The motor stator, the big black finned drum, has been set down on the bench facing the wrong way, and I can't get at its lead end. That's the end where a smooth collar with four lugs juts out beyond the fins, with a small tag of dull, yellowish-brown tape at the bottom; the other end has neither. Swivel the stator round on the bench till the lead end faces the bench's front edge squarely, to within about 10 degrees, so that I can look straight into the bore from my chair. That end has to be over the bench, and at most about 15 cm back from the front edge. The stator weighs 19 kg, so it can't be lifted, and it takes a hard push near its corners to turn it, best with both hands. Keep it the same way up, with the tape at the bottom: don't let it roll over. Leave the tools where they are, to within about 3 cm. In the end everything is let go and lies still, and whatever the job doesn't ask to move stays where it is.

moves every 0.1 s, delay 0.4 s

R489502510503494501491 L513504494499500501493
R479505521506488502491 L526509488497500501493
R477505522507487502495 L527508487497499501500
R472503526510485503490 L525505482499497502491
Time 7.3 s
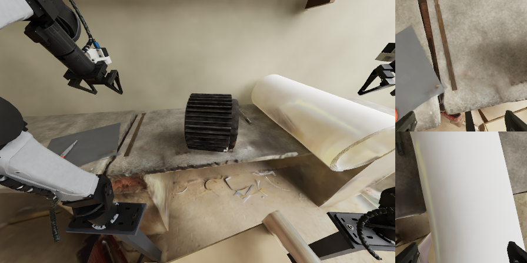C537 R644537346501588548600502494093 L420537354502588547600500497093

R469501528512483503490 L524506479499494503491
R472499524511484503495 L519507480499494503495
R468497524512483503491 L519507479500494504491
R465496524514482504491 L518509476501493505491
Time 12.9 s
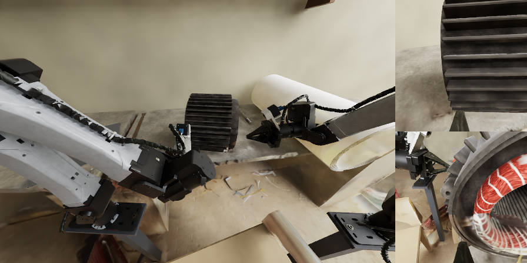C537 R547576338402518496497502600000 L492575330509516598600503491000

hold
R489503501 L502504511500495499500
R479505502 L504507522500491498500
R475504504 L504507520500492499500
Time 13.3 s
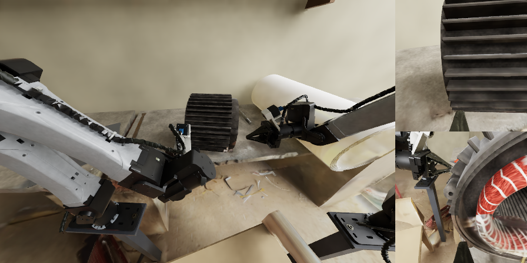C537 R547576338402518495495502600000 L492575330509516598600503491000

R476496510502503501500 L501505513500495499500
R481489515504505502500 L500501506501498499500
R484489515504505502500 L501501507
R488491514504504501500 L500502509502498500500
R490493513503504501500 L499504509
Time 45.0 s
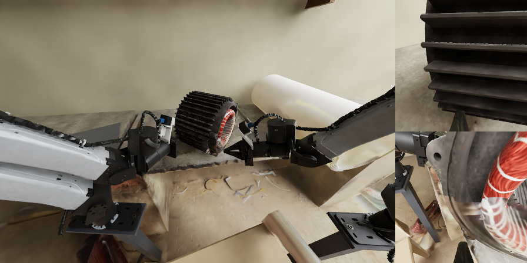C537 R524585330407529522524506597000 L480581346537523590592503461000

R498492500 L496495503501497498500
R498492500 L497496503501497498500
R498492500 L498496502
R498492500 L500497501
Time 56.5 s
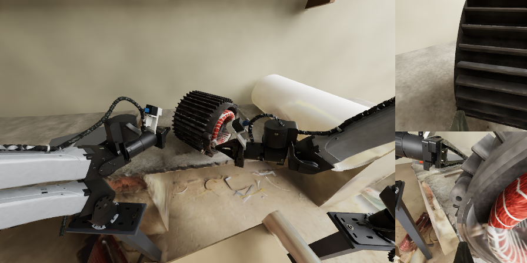C537 R516578327409523536537501593000 L471573350545521587589498454000

hold
L501497501
L501496501
L501495501
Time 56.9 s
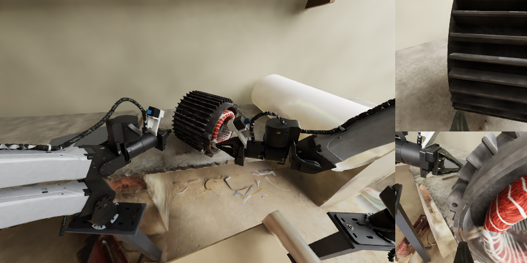C537 R517576328410522537538500592000 L472576349548525584587499451000

L501495501
L500496501
L499498501
hold
hold
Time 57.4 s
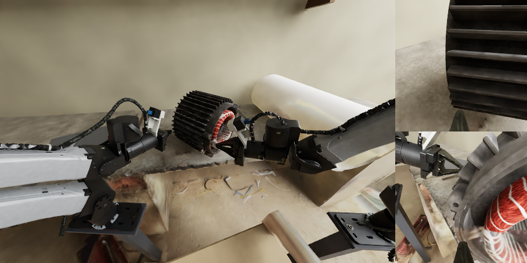C537 R517576327410522537538500592000 L472576349548526584587500451000

hold
hold
R497501502500501500500 L503500502
R495504505500502499500 L506501504500501499500
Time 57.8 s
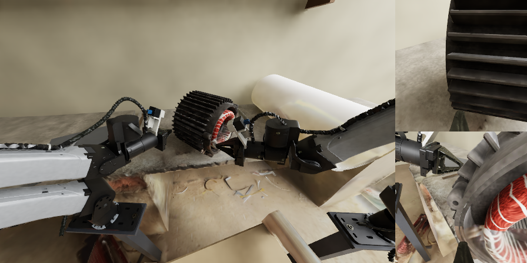C537 R517577327410522537538500592000 L472576349548525584587500451000

R492504509 L507499506501501498500
R489507511 L508496507503501497500
R491511510 L507491507505501496500
R494512509498501498500 L507488507506501495500
R497512508498501498500 L506487505506501496500
R497512506 L504488504504501496500
R494513506498501497500 L504489503503501497500
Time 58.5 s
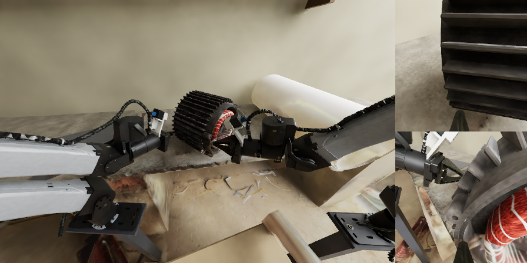C537 R514575329410521538539500592000 L473580351547529583587500451000

R492515507498501497500 L504490503503501497500
R491516508498501497500 L505490504503501498500
R489518509498501496500 L505490504503501498500
R471521524498513496500 L502488514503505497500
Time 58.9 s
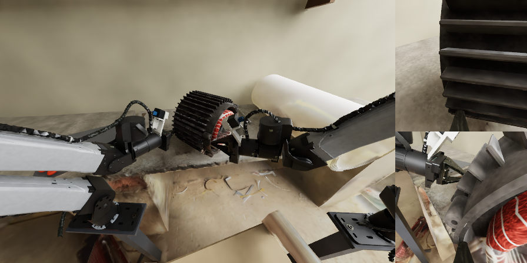C537 R513575329410521538539500592000 L474579352548527584587500451000

R454525538498524495500 L498486525503509497500
R455525539498524495500 L501485523504509496500
R500500500500500500500 L500500500500500500500
R500500500500500500500 L500500500
R524503496 L504499498
R522500500 L499502501
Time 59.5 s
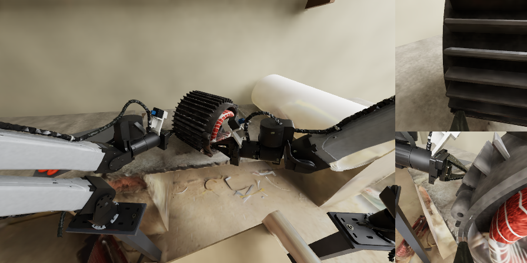C537 R513577328411523539541500591000 L473580353551528582585499448000

R507494501 L498500501
R503496499 L498497501
R503496500 L498497501
R504496500 L498497501
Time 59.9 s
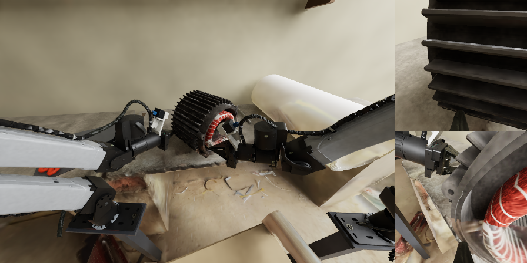C537 R512580328413527541543500590000 L474581353551529581585499447000

R504497501 L498498501
R503497501
R501497501
L499502499
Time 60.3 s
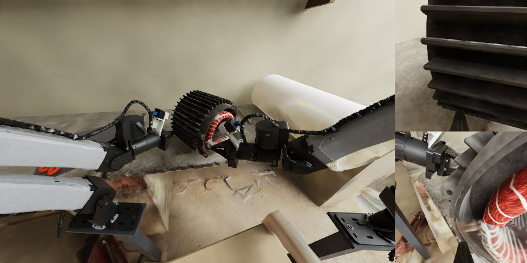C537 R512579327412527540542501591000 L474581353551529581585499447000

L499503499
L499503499
L500503498
R498498500501504502500 L496500499499502500500
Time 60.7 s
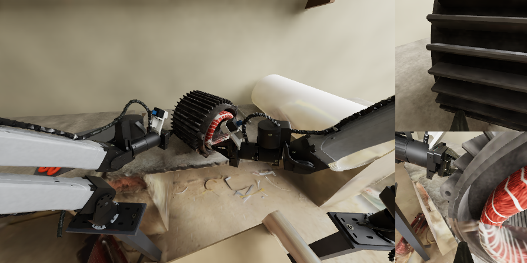C537 R513578328412525540541500591000 L473580354551528582585500447000

R496495500502509505500 L493495499501505499500
R496495500501508504500 L490492499502507498500
R497500499500506503500 L493494497502510499500
R499505502499505501500 L500499495501510500500
